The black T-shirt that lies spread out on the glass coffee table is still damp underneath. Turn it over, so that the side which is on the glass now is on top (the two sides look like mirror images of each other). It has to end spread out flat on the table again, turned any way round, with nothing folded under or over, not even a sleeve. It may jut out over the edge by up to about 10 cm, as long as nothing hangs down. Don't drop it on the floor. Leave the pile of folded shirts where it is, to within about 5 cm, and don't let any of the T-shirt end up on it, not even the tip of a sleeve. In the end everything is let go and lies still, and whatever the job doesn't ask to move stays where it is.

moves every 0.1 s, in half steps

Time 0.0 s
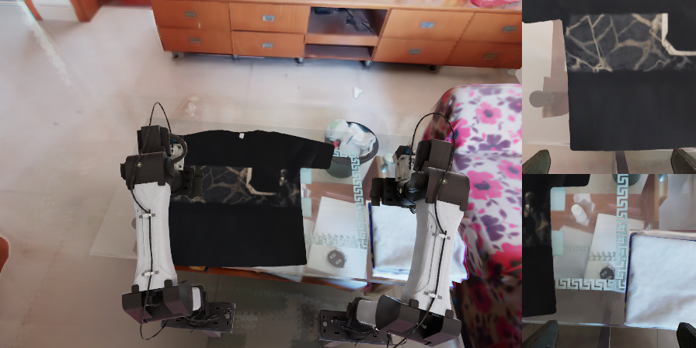C556 R582674347505590543599499490092 L443677358500591541600500500093

R473524489494476492460 L485524485494478492460
R447548477487454485460 L470546469487458487460
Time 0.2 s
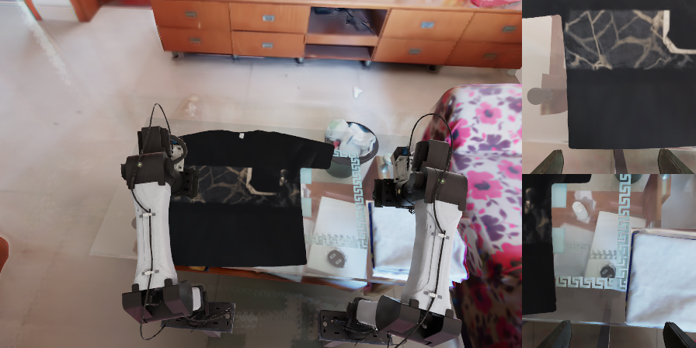C556 R579677346503591541600499495063 L443680357500593537600498505063

R426566468483434479469 L460562458485440481468
R426564466487426475487 L458556454489432481487
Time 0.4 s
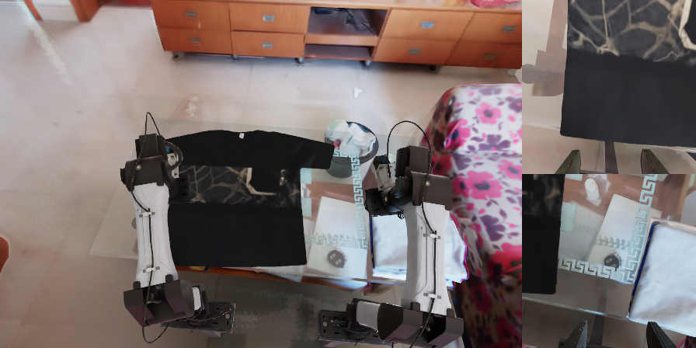C556 R573683343500594535599496513044 L439687353500595531598494520044

R428566468489422475494 L458556452489430483494
R430570467489422475500 L458560452489428483500
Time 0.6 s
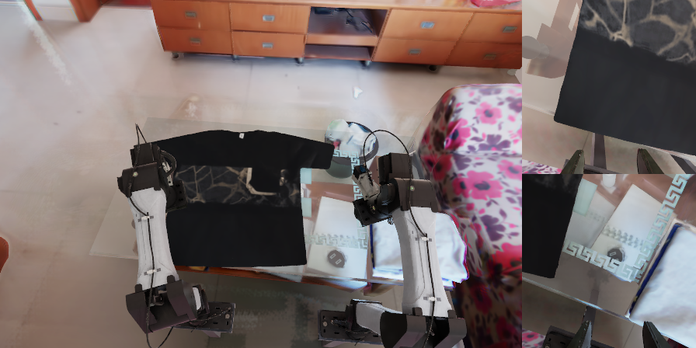C556 R566690340498595530594492533041 L435693349499597526592491538041

R430574467489422475500 L456566454489426485500
R430576467489422477500 L456570454489426487500
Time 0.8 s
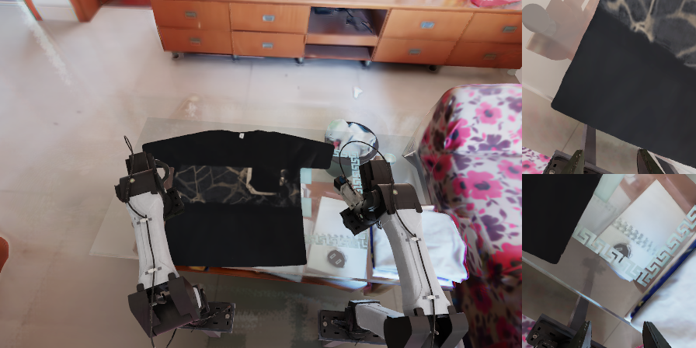C556 R560697337497597524584489553041 L432700345499598521583489555041

R432580467489422479500 L458572454487426487500
R432584467489420481500 L458574452487426489500
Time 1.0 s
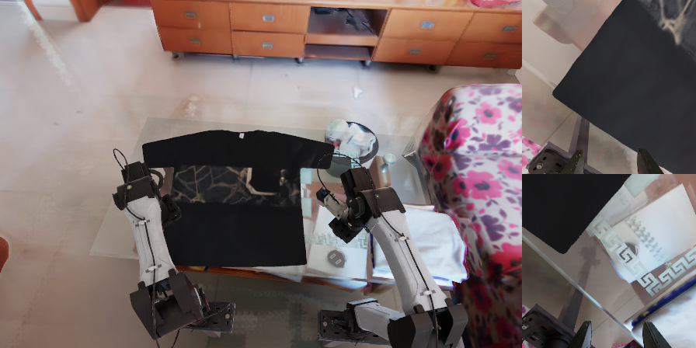C556 R554704334497598520571488570041 L428707340499599515571490570041

R430588467489420483500 L456578452488426491500
R430592467487420483500 L456582452486426493500
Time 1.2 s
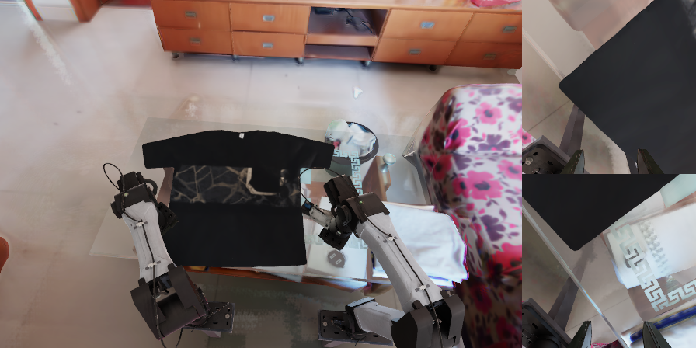C556 R548711331497599516554488583041 L424715336500599511556491583041

R430598467485420485500 L456586452486426493500
R430602465483420485500 L456590454484426493500
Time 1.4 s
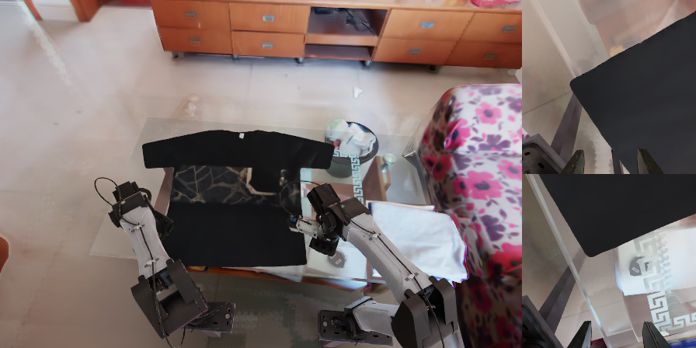C556 R541719329498599511535491593041 L421722332500600507539493592041

R430606465483420487500 L458600452480426493500
R430608463481420487500 L457602450478426493500
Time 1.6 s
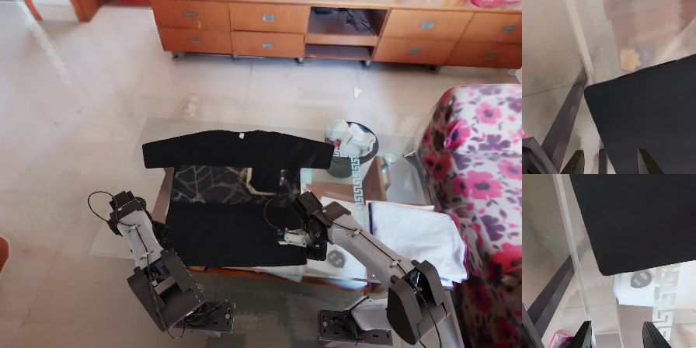C556 R535728326499600506514495599041 L418731328502600502521498598041

R457572474488444491500 L472568463484446497500
R483536483494468494500 L487530477490468498500
